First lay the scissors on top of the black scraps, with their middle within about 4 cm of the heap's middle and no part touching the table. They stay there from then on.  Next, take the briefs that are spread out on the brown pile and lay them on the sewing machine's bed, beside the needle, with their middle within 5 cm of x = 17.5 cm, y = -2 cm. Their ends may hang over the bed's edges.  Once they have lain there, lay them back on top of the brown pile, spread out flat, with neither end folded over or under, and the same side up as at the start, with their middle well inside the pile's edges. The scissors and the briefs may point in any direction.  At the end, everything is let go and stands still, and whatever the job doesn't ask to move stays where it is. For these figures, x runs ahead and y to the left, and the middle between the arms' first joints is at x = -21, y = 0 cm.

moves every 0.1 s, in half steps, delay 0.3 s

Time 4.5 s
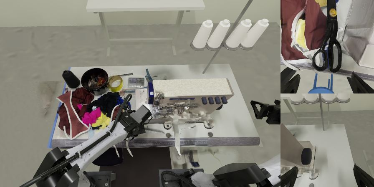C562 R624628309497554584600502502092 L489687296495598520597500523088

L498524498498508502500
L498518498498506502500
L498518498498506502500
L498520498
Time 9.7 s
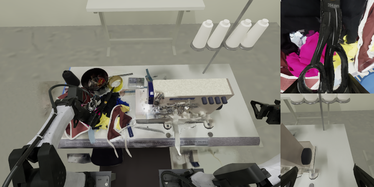C562 R624628309497554584600502502092 L438689311514598512590492458071

L509486515507498491490
L509486513507500491490
L507486512506500494490
L505488510506500496490
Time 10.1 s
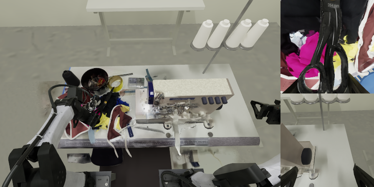C562 R624628309497554584600502502092 L438689311516598512590491458071

L501488510
L499490510
L499490508
L499490508
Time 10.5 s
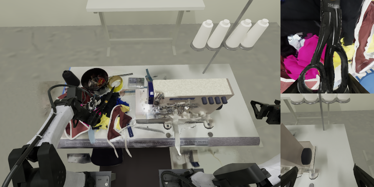C562 R624628309497554584600502502092 L439689311519597513590488458071

L498492506
L498494504
L498494502
L498494502
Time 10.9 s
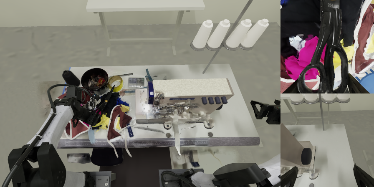C562 R624628309497554584600502502092 L439689312519597514590488458071

L500496502
hold
hold
L500504500
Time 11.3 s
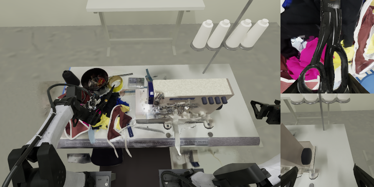C562 R624628309497554584600502502092 L439688313519597514590489458071

L498510500
L500514498
L499520492
L501524488
L501530484492500501490
L501536480490500501490
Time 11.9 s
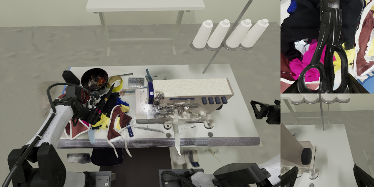C562 R624628309497554584600502502092 L439688314519597517590490457071

L502540476490500501490
L502542476488500501490
L502544474488500499490
L502544476488500499490
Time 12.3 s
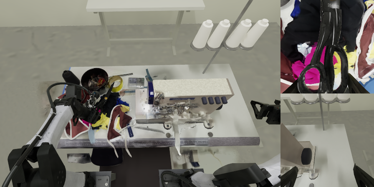C562 R624628309497554584600502502092 L438688316518596520590492457071

L502546476488500499490
L502548474486500499490
L502550474486500499490
L502552474484500499490
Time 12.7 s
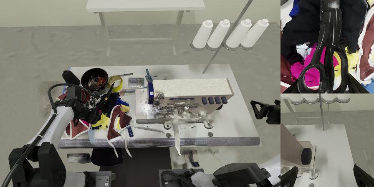C562 R624628309497554584600502502092 L438690316518596521590492457071

L502548472484498499490
L502542472486498499490
L502538472486500499490
L502538472486498499490
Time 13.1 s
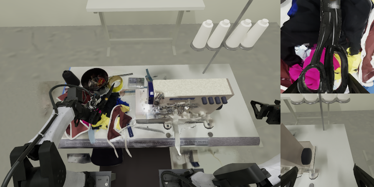C562 R624628309497554584600502502092 L438692316518596521590492457071

L502536472486500499490
L502536472484500499490
L504534472484500499490
L502532474486500499490
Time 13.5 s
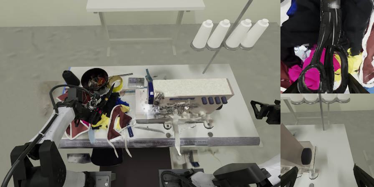C562 R624628309497554584600502502092 L438693316518596521590493457071

L500500500500500500490
L500500500
hold
hold
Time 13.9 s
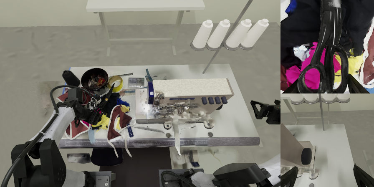C562 R624628309497554584600502502092 L438694316519596520590491457071

L500500498498500500514
L500500498498500500513
L500500500500500500511
L498494504
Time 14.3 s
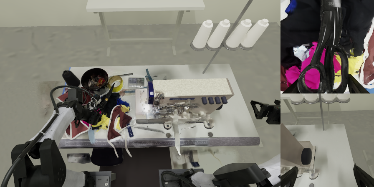C562 R624628309497554584600502502092 L438694316519596520590491457071

L498494504
L498492504
L498462506
L496430506502498502500
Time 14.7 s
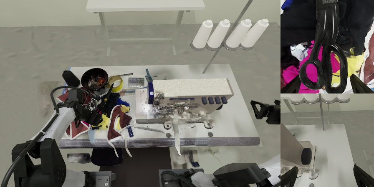C562 R624628309497554584600502502092 L439695315519596519590490457083

L481422519504488502500
L464424534510480505500
L442450536504466506494
L430470529499456508494
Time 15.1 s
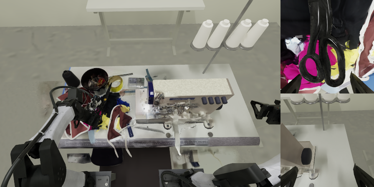C562 R624628309497554584600502502092 L439692312520597514590487458083

L422482529495450508493
L421494525491446509500
L419496525491446509494
L419494525491446509500
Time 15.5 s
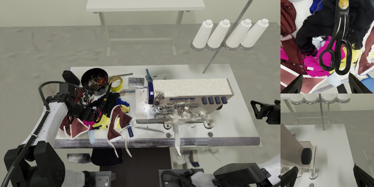C562 R624628309497554584600502502092 L431685316516597516596489474076

L419496523489444509495
L419498523489444511500
L421506521491444511500
L423510519491444511500
